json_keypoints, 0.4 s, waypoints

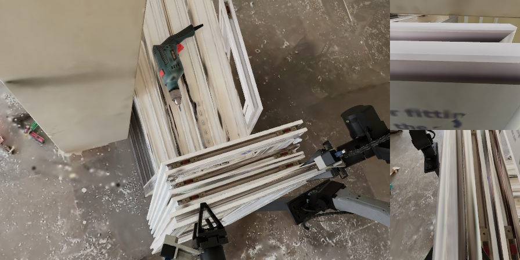R 142 -152 884, -2 76 -64, 98 -12 -18, 35. L 180 152 878, 94 -27 -22, 22 -1 98, 51. Camera 255 335 1611, 14 -32 -94, -43 -87 24
{"right": {"points": [144.9, -244.0, 960.9, 115.3, -148.9, 888.5, 169.3, -155.6, 878.6]}, "left": {"points": [67.9, 184.6, 903.9, 188.3, 151.4, 912.4, 172.5, 152.4, 843.3]}}

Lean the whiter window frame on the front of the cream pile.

{"right": {"points": [137.3, -247.0, 950.8, 116.6, -143.8, 892.4, 135.5, -145.5, 886.0]}, "left": {"points": [77.7, 159.9, 893.0, 197.0, 140.9, 889.1, 192.7, 142.9, 859.9]}}
